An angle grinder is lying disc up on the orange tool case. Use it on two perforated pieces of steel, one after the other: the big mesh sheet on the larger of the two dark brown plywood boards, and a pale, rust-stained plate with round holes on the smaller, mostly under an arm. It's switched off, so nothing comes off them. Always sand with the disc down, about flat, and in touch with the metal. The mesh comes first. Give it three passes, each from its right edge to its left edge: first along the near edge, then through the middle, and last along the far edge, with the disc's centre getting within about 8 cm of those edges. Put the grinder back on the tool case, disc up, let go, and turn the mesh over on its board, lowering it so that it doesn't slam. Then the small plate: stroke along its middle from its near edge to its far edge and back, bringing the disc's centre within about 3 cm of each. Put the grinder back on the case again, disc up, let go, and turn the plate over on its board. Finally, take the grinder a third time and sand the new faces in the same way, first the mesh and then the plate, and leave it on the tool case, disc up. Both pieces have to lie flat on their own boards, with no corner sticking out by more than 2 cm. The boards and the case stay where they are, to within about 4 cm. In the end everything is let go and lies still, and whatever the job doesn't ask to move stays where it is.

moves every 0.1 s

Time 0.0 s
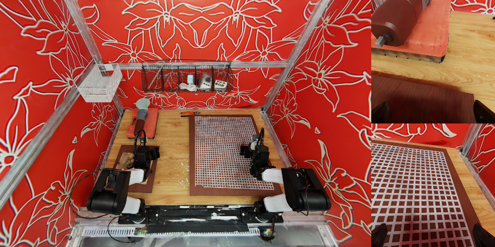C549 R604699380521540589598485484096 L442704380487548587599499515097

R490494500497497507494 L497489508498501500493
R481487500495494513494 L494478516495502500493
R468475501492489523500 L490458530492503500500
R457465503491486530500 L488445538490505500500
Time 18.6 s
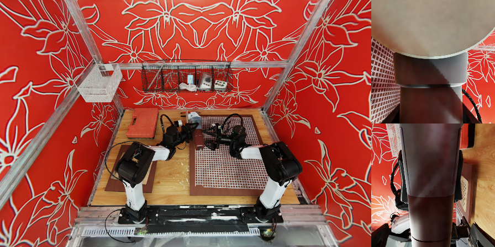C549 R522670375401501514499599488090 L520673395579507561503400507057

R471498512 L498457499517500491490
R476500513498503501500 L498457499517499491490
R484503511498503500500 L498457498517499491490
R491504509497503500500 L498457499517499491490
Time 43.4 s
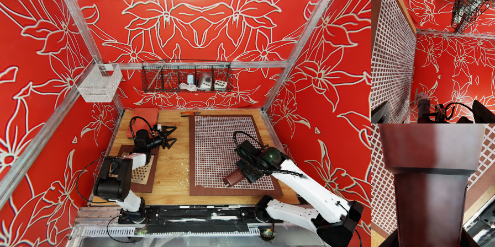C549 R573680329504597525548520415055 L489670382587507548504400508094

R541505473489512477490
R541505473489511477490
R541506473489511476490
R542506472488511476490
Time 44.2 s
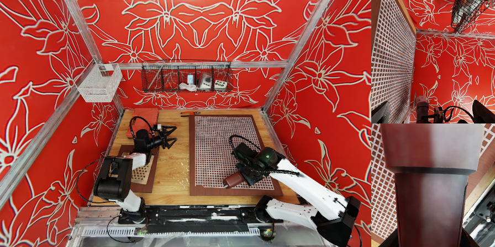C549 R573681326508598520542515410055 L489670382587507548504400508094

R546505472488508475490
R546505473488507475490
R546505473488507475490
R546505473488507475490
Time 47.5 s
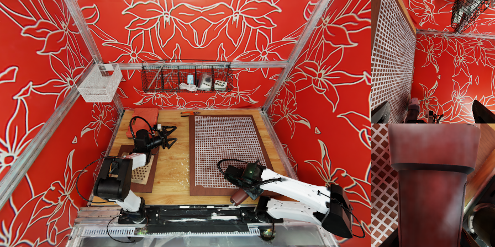C549 R581698315535592519560494420055 L489670382587507548504400508094

R477508479495482503490
R480509478494482503490
R483509478494482501490
R484508478494481501490
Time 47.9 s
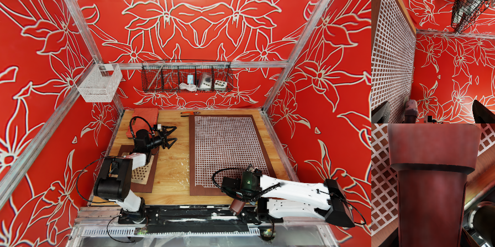C549 R576699311529592526576494436055 L489670382587507548504400508094

R481508478494480500490
R478509479495479500490
R474510480496478500490
R469511481497478500490
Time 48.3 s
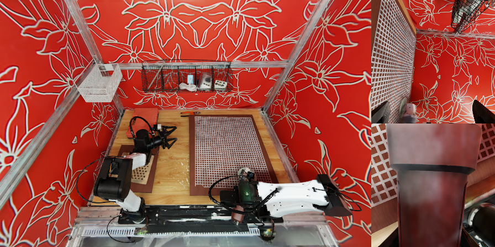C549 R571700306526591533589491456055 L489670382587507548504400508094

R462512483498477502490
R457512484498477503490
R448509485496477506490
R438507485494477509490
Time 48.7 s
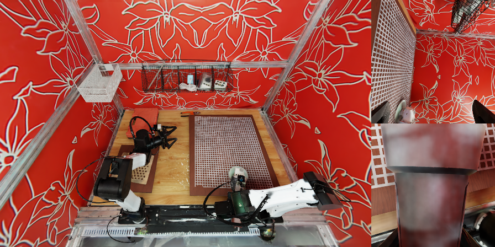C549 R564702304523588541596486476055 L489670382587507548504400508094

R443504486493481510490
R440503487492483511490
R440503487492484509490
R444503489492486507490
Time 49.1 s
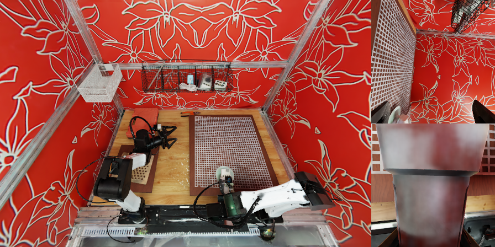C549 R551703303515590542599487492055 L489670382587507548504400508094

R440503489492487509490
R436502490491487511490
R438501490491489511490
R434500491491491511490
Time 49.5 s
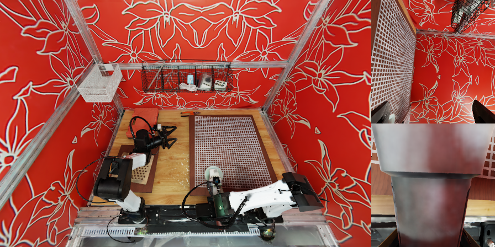C549 R540703303511591541599487503055 L489670382587507548504400508094

R432500491491493512490
R443499491492495511490
R457500491492496512490
R470499491492497511490
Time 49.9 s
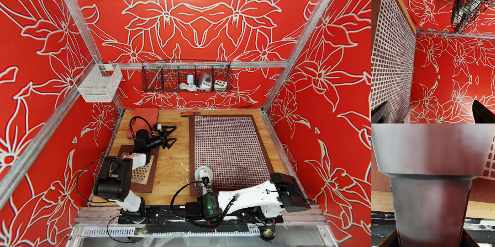C549 R529703303508591540599488508055 L489670382587507548504400508094

R477479498496499511490
R477459504500499512490
R489449514500499513490
R503446524501499514490
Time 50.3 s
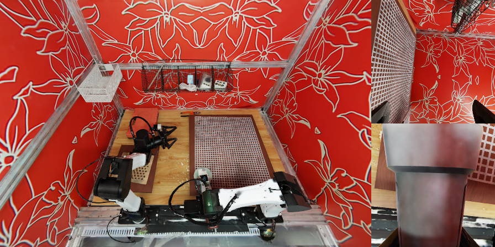C549 R528697304506592539599489511055 L489670382587507548504400508094

R517458532501499514490
R526469535502499512490
R523483530502498510490
R517490530502496510490
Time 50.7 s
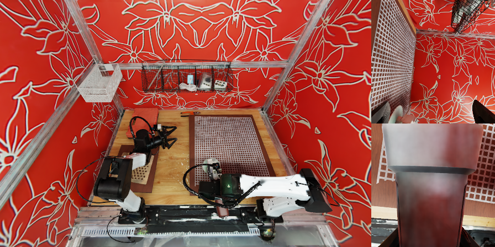C549 R542690314506592538599490509055 L489670382587507548504400508094

R509488532503495513490
R500486532504495518490
R496483534505494521490
R493484536506493522490
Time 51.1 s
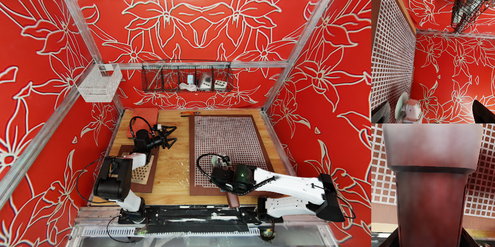C549 R555689322508592538599488509055 L489670382587507548504400508094

R491484538506493522490
R489481541508492523490
R485478544510490524490
R482475549513489526490
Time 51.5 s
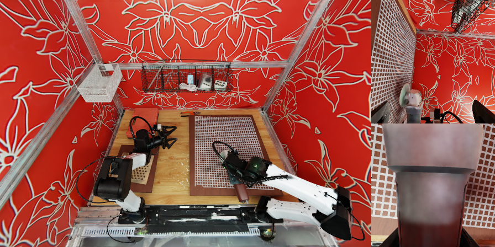C549 R566690328508594534599488509055 L489670382587507548504400508094

R472475544514489526490
R472472547517488526490
R474469552519487526490
R479466558521487527490
